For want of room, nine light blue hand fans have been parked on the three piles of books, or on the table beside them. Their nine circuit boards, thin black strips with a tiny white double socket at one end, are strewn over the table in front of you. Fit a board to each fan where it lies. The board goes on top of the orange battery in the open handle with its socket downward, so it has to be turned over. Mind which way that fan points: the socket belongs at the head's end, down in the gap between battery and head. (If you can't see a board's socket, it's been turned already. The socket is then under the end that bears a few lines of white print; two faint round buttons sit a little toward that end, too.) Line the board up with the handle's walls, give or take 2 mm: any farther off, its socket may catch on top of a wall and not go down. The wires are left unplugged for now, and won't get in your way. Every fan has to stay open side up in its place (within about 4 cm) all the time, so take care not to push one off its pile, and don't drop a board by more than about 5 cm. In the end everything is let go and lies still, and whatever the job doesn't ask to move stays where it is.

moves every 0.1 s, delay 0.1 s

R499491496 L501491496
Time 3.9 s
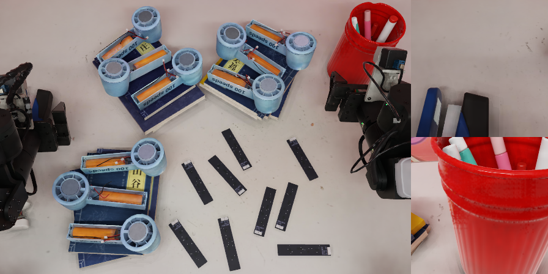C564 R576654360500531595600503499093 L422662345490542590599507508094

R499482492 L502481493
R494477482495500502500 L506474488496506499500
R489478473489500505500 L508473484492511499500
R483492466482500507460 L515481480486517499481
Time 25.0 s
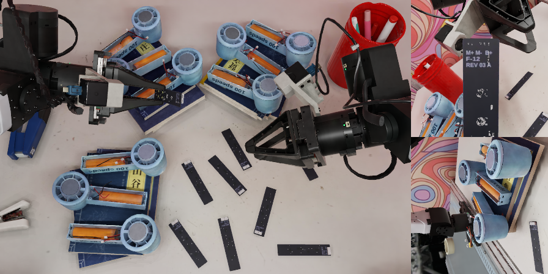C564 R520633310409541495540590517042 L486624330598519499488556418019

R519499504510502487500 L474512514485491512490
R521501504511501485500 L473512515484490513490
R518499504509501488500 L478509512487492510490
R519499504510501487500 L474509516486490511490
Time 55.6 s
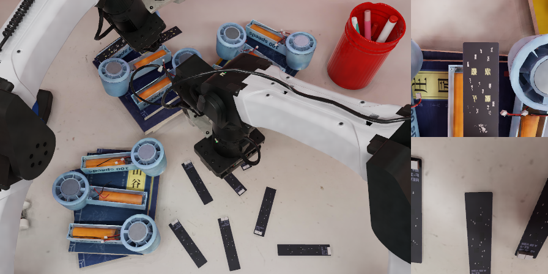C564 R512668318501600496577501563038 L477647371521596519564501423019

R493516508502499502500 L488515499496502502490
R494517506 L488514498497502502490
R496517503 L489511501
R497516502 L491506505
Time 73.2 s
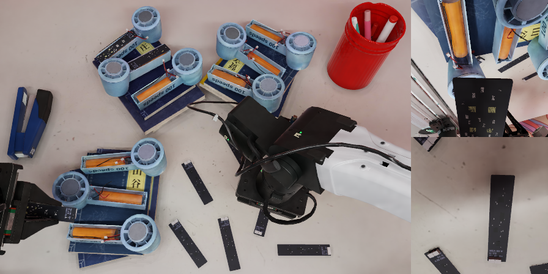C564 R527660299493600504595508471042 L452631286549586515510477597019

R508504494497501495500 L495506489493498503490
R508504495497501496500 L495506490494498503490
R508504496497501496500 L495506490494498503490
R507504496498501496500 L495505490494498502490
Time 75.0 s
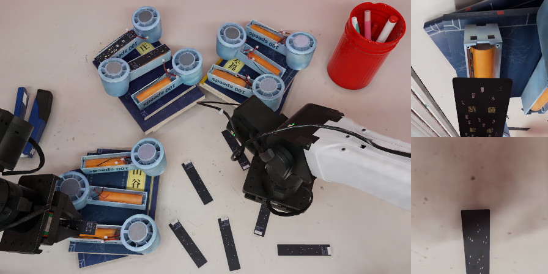C564 R532670302499600499595501467042 L456650286541591500509496599019

R502513505 L508516504497495504490
R503513504500499499500 L508516501496496504490
R503512503 L506514501496497504490
R503510503 L504512500497497503490
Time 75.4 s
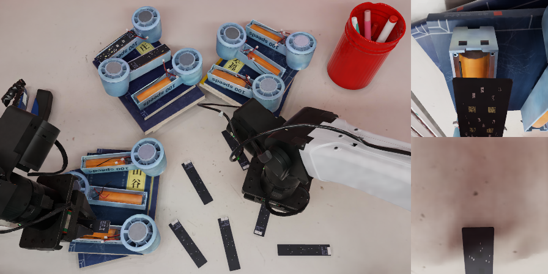C564 R532673303499600499595501468042 L459654287539592499508498600019

R503508503 L502509499498497503490
R504509502 L502509497498497503490
R504511501 L502509497498498503490
R504512501 L503510496497498502490
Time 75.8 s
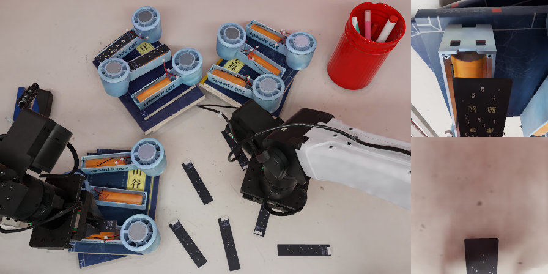C564 R531675304499600499595501468042 L461657288538593499507498600019

R504512501 L502509497497498502490
R503508501 L501507496498498502490
R503506501 L499505496498499502490
R504506501 L498504496498499502490
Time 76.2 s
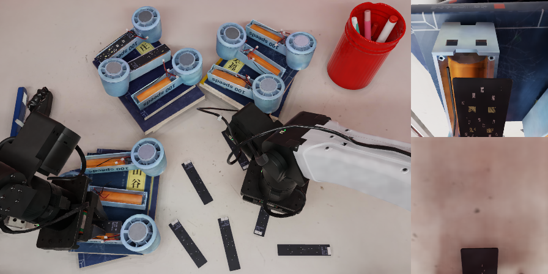C564 R532676304499600499595500468042 L462658288538593499506499600019

R504506501 L497503496498499502490
R504506500 L497503496498499502490
R504506500 L497503496498499502490
R504506500 L497503496498499502490
R505506500 L497503496498499502490
R505506500 L497503496498499502490
R504505500 L497502496
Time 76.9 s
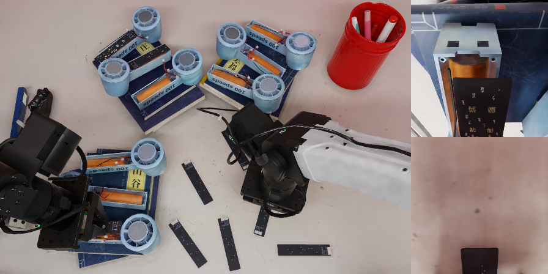C564 R532676304499600499595500469042 L462659288537593499505499600019

R504505500 L498501497
R504506500 L498501497
R504506500 L498501497
R504505500 L499501497
R504505500 L499500498
R504505500 L499500498
R504506500 L499500498
R504506500 L499500498
R504505500 L499500498
R504505500 L499500498
R504506500 L499500498
R504505500 L499500498
R504505500 L499500498
R504505500 L499500498
R504506500
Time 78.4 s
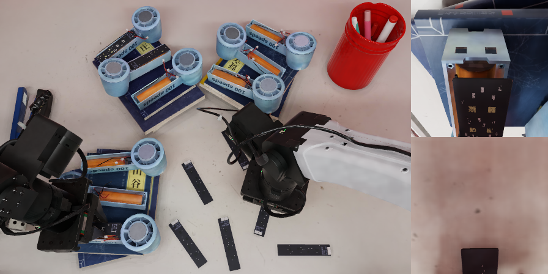C564 R532676304499600499595500469042 L462659287536593498505500600019

R504505500
R504506500
R504505500
R504505500
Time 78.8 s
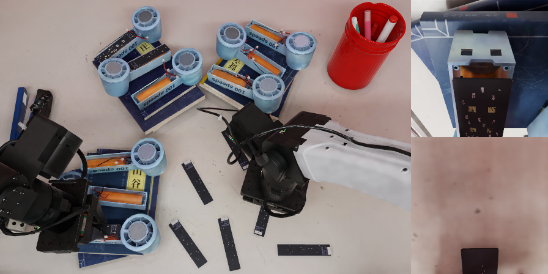C564 R532676304499600499595500469042 L461659287536593497505501600019

R504505500499500499460
R504505500499500499460 L500500499500501500490
R504506499499500499479
R504505499499500499482
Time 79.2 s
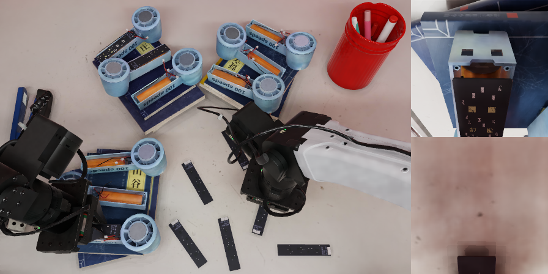C564 R531676304499600500595501469018 L461659286536593497505501600019

R504506499499500499482
R504505498499500499482
R504505499
R504505498
R504505498
R504505499
R504505499 L500500500500501500514
R504505498 L500500500500500500512
R504505498 L500500500500500500510
R504505499
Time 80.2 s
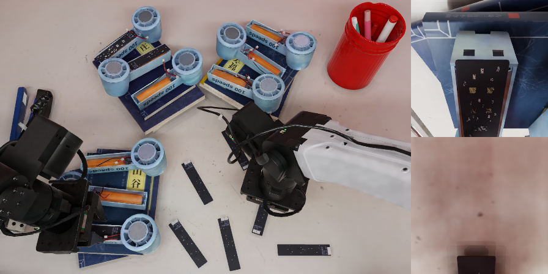C564 R531676304499600500595501469018 L461659286536593497505501600030

R504505498
R504505498
R504505499
R504505498
R504505499
R504506498
R501493502503500503490 L501492501503500498500
R498481506507500506490 L501484502506500496500
R496474507506499513490 L502471504511500494500
R493468508504498518490 L503462505514500492500
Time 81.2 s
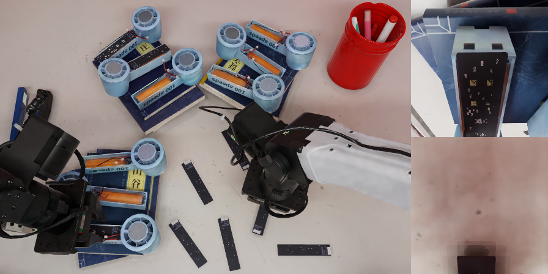C564 R531674305495600504595506469018 L461656286538592501505496600030

R491469506501497522490 L504461507514504488540
R488472502498495524490 L504464508512509486540
R485473499497494525490 L506468507510514485526
R483472498497493526490 L509469507510517483506
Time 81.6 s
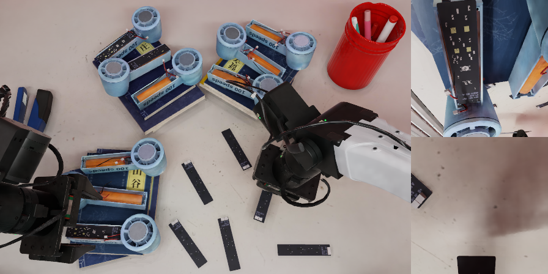C564 R531667308479598505592521468018 L461648287547588510508484598070

R481471498498493527490 L514467508512520481500
R479469499498493527490 L516467510514520481500
R478468500499493528490 L519467512515520480500
R478467501500493528490 L520468513516520480500
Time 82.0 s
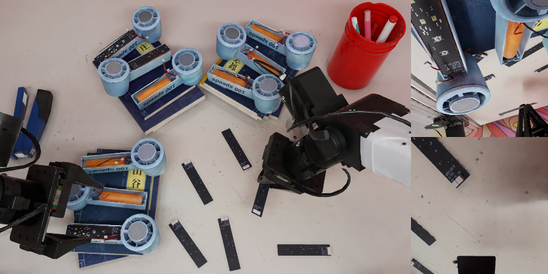C564 R529661308459591501587539469018 L463641289560579509519475595074

R477464503501493529490 L521469515517519479500
R477462504502493530490 L522469518519518479500
R476461504502493531490 L524469520521516478500
R476459505502493531490 L524468522522515478500
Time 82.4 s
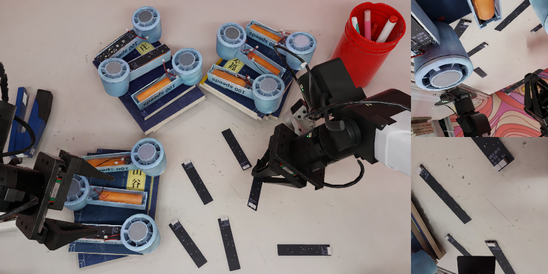C564 R525655309440580497577556469018 L467636291573568505529462588074

R476458504503493531490 L526469522523515478500
R476458504503493531490 L526472522523514478500
R476458504503494531490 L527474521523513477500
R477459504503494531490 L527477519523512477500
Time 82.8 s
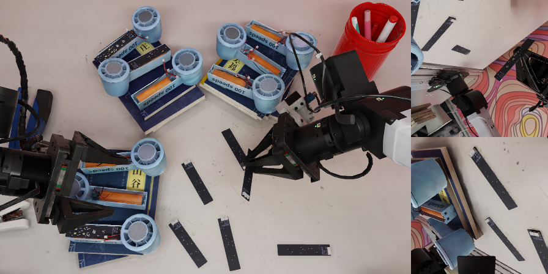C564 R520648311423564495562573470019 L473631296584553506531443576074

R478461503501494531490 L528479517523512477500
R479462503501495531490 L528478517523511477500
R479462502501494531490 L529476518524510477500
R478462501501494531490 L529475517525509477500
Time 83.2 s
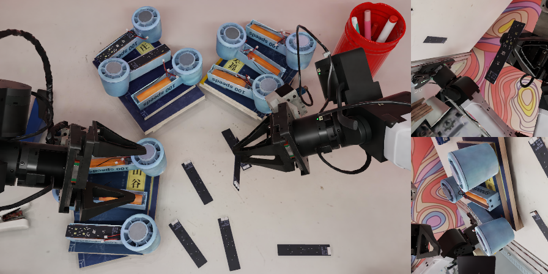C564 R514641312410543493543585471018 L480629299593537505526427563074

R478459502502494531490 L529475515526508477500
R478458502502494531490 L529474513526507476500
R477458501504493530490 L529472511527506476500
R476457498505492530490 L528470510528505476500
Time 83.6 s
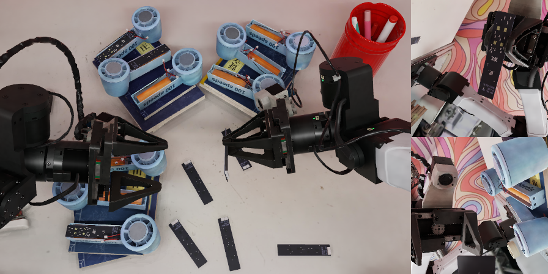C564 R509636315402518494519592466018 L490630303598519503515414548074

R481459496507493524490 L519468507525503480500
R484463493508493519490 L516469505521501484500
R487467490509494514490 L514470504517500488500
R490472490509495510490 L514477503513500492500
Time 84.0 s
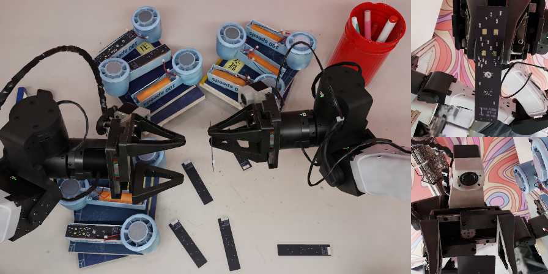C564 R504632316400504492506593465018 L495628304600507501506407537074

R493479492508496507490 L512483504509499494500
R494487494506497504490 L510484506508498495500
R495491495505497503490 L510483507508498495500
R495491495505497502490 L510483508508498495500
